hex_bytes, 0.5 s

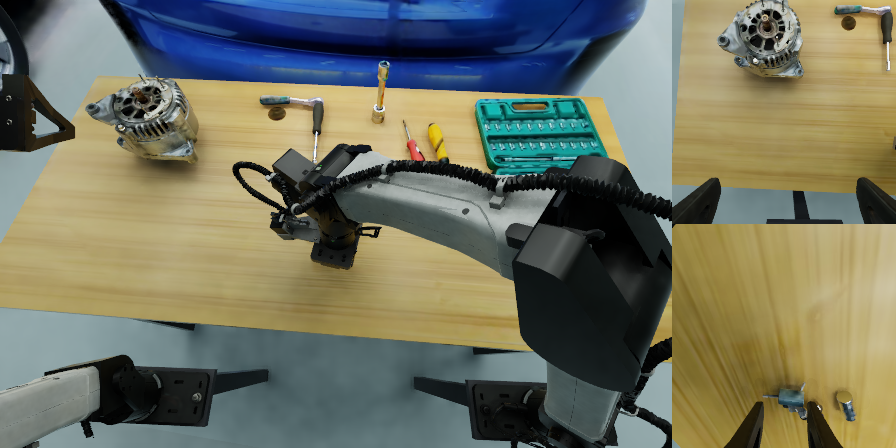R -4 545 188, 0 100 -1, 25 1 97, 32. L -351 260 235, 1 89 46, 100 1 -4, 94. Camera 575, -1 91 41, 100 2 0

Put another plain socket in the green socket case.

8277BA82E800800800A8A800800800800800800000
